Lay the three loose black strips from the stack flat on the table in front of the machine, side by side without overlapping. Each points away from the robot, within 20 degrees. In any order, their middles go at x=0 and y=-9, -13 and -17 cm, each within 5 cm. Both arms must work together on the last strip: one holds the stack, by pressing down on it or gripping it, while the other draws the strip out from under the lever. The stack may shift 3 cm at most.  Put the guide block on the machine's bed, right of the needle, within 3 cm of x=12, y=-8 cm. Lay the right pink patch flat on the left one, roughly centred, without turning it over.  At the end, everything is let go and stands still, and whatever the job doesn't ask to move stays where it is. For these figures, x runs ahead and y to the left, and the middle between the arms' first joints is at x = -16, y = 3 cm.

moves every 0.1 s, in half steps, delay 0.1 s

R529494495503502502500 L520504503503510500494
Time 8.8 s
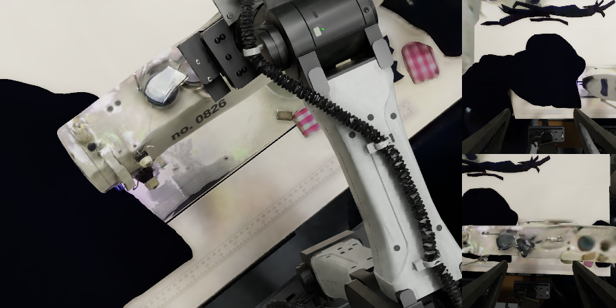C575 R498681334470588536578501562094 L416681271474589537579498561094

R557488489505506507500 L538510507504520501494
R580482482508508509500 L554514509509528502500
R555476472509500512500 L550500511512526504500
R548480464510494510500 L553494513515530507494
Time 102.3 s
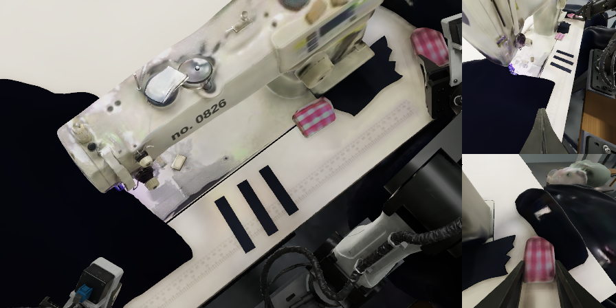C575 R574747356477553582595495530044 L463726271540561568586499450000

R487484490
R466480476496494502490
R446482463492490504490
R425496449488484506490
R414508441484480508490
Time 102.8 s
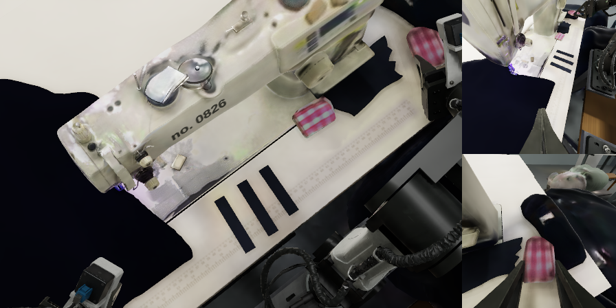C575 R570742354476552582594493532044 L463726271540561568586499450000

R417514440484480508490
R416518439484478508490
R412518437485476509490
R412518437485476509490
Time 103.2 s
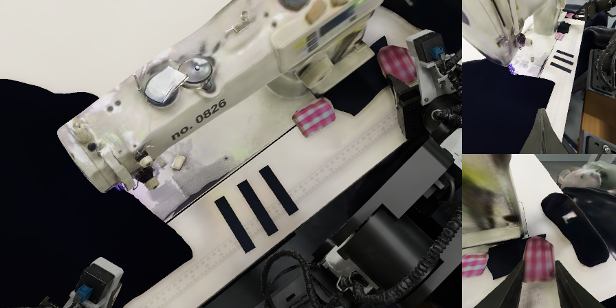C575 R558741345467555577591496542044 L463726271540561568586499450000

R411520435488476509490
R410520437491476508490
R411522438492476507490
R438518456492482507490
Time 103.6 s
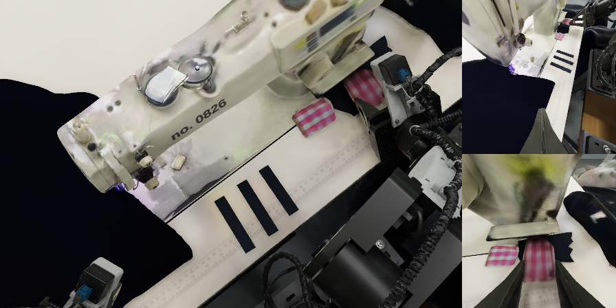C575 R547742338460556572587497550044 L463726271540561568586499450000

R447520464495484506490
R452522467495486506490
R449524468498486506490
R457520474499488504490
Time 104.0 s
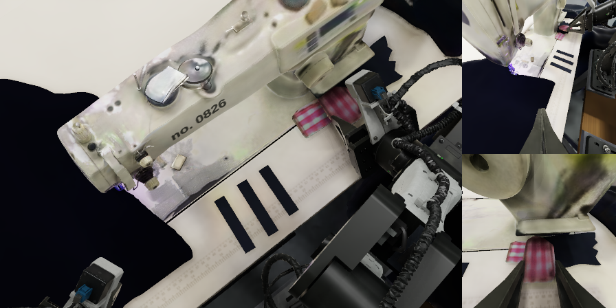C575 R539745333454556569583500556044 L463726271540561568586499450000

R466516481500490503490
R479508488503492500490
R485508496503494500490
R488510499
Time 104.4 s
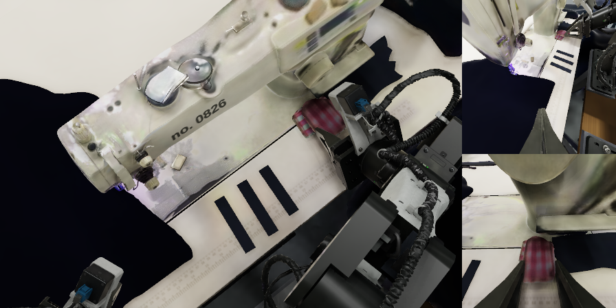C575 R534747330450556567581501559044 L463726271540561568586499450000

R486516499
R486520499
R487522500
R490520500
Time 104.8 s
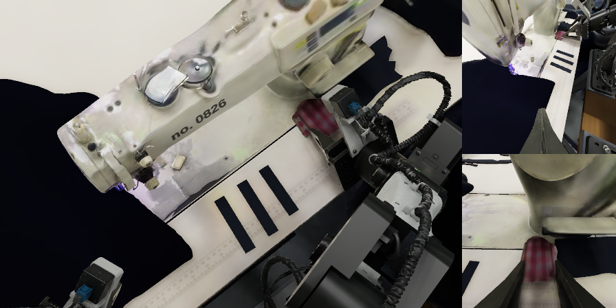C575 R532749330450555567579498561044 L463726271540561568586499450000

R496516499
R498512499
R500512497493502502490
R498514493493500502490
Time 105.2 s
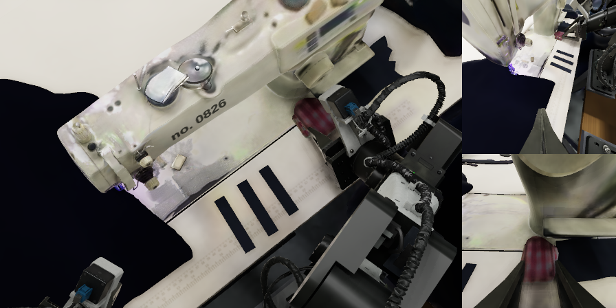C575 R532749331450554568579497561044 L463726271540561568586499450000

R498514493492500504490
R498512493493500502490
R498508496496500499515
R500504497498500499515
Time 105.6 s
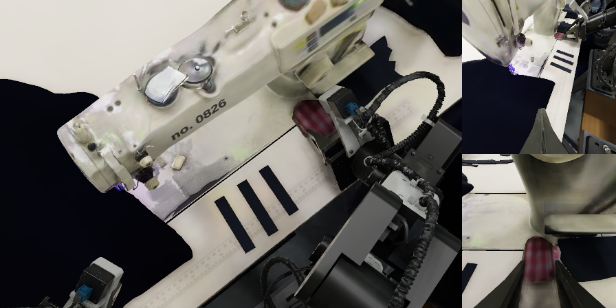C575 R531750330449554567580500561045 L463726271540561568586499450000

R500504497498500499511
R502504497
R501504498
R501504498
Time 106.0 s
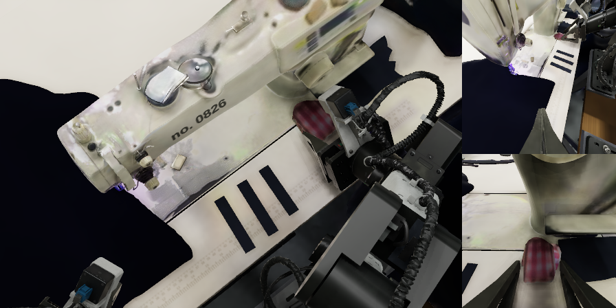C575 R531750330449554566579500561058 L463726271540561568586499450000

R501504498
R501504498
hold
hold
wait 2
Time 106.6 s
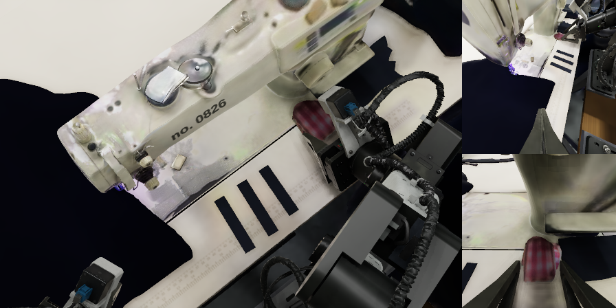C575 R531751330449555566580501561058 L463726271540561568586499450000

R503486500500500500505
R506472499500500500505
R521454499495500496500
R539436502492500491500
R551424494487502487500
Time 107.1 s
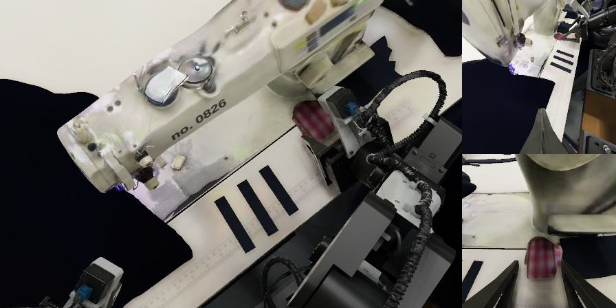C575 R532748330449556565579501561062 L463726271540561568586499450000

R544426476479500488500
R521452470481498495500
R501476473484496500500
R488492476489496504500
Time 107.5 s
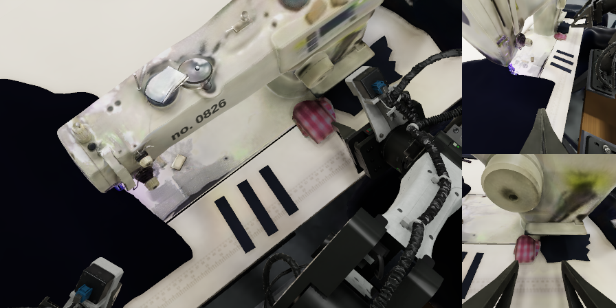C575 R540738330454563563580498560062 L463726271540561568586499450000

R495490486493498502500
R501486496
R504484498
R506484502
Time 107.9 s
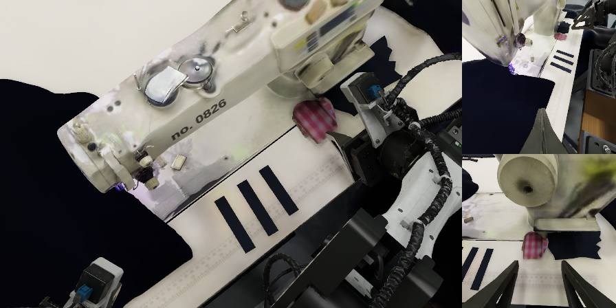C575 R539739327452565559579503562062 L463726271540561568586499450000

R505488504
R503492502
R502496501
hold
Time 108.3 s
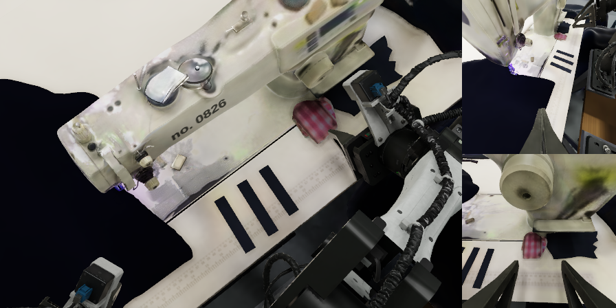C575 R539737327452565559579502561062 L463726271540561568586499450000

hold
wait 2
L500500500500500500540
L500500500500500500540
L500500500500500500535
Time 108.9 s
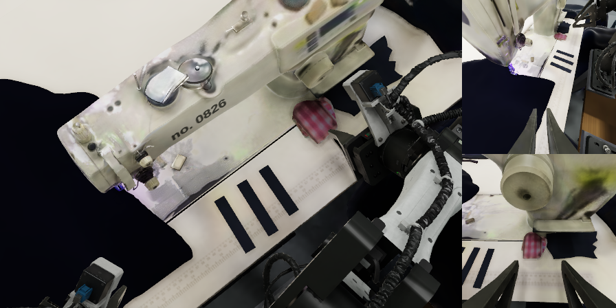C575 R539737327452565559579502561062 L463726271540561568586499450027

L500500500500500500511
L500500500500500500506
hold
hold
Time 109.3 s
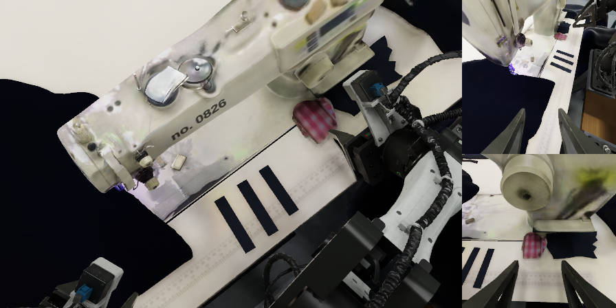C575 R539737327452565559579502561062 L463726271540561568586499450049

hold
hold
hold
hold
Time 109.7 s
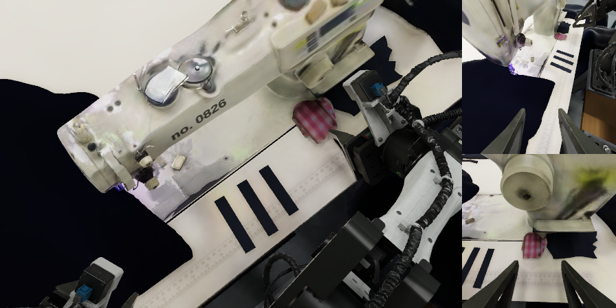C575 R539737327452565559579502561062 L463726271540561568586499450050

hold
hold
hold
hold
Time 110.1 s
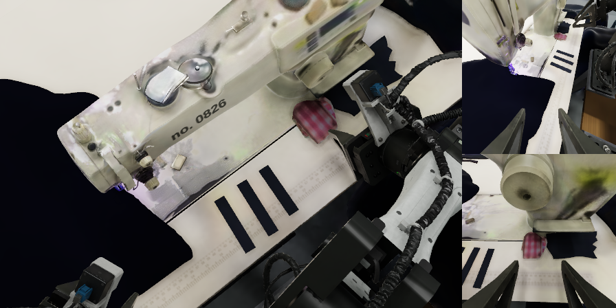C575 R539737327452565559579502561062 L463726271540561568586499450050

hold
hold
hold
hold
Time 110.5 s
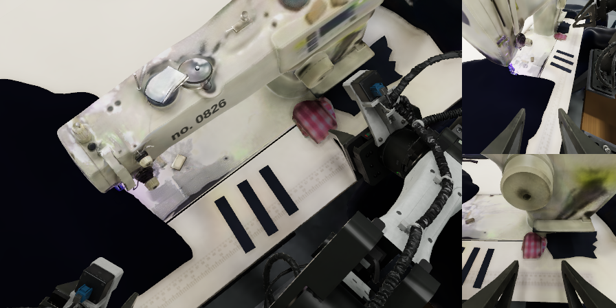C575 R539737327452565559579502561062 L463726271540561568586499450050

done
